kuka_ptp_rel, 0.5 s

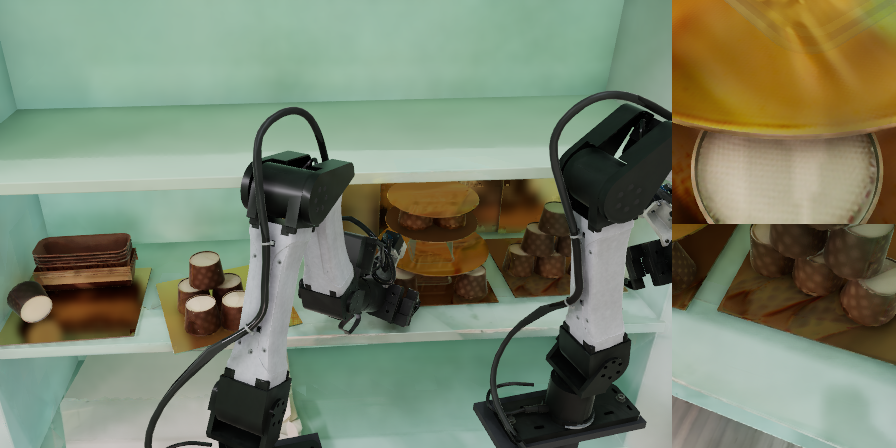R joints -87 80 53 -72 -51 -100, 142 -411 141, 77 14 -62, 17 -98 -1, 91. L joints -40 114 38 46 9 5, 333 -79 13, 56 -66 -50, -77 -64 0, 92. Camera -571 253 680, 85 -21 -48, -24 -97 0

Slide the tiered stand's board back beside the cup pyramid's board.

R: GRIP(91.8)
L: PTP_REL {A1 -0.34, A2 1.28, A3 2.45, A4 -1.15, A5 -0.29, A6 -0.18}
L: GRIP(91.6)
